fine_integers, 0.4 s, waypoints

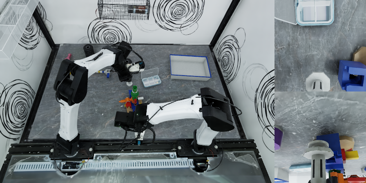R 139 -25 95, 55 -5 -84, 9 100 0, 15. L 366 31 100, 10 -33 -94, -97 -24 -2, 15. Camera -196 20 860, 53 -4 -85, -3 -100 3
13929,-2493,9473,1104,25602,-373,1546,36639,3146,10048,22886,-17939,4225,1523

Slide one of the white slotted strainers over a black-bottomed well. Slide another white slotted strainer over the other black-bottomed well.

14392,-1575,9722,1191,25589,-59,0,35260,2018,10002,21885,-18647,4077,0
